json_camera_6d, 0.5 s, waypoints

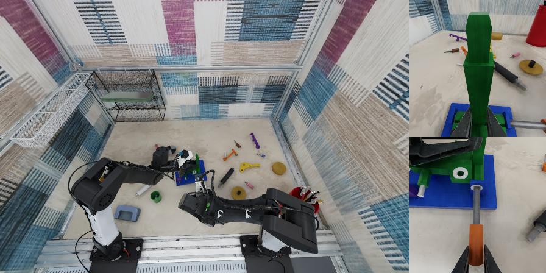R -13 262 744, -8 -12 99, 98 -19 6, 15. L -47 143 793, 93 -1 36, 24 75 -61, 16. Camera 794, -1 -62 -78
{"right": {"position": [-0.013, 0.262, 0.744], "rotation": [-0.181, -0.974, -0.135, 0.980, -0.190, 0.056], "gripper": 0.015}, "left": {"position": [-0.047, 0.143, 0.793], "rotation": [0.264, -0.656, -0.707, 0.244, 0.754, -0.610], "gripper": 0.016}}

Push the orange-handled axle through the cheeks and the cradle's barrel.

{"right": {"position": [-0.019, 0.241, 0.759], "rotation": [-0.168, -0.976, -0.138, 0.981, -0.180, 0.077], "gripper": 0.000}, "left": {"position": [-0.046, 0.143, 0.792], "rotation": [0.263, -0.655, -0.709, 0.245, 0.756, -0.607], "gripper": 0.000}}
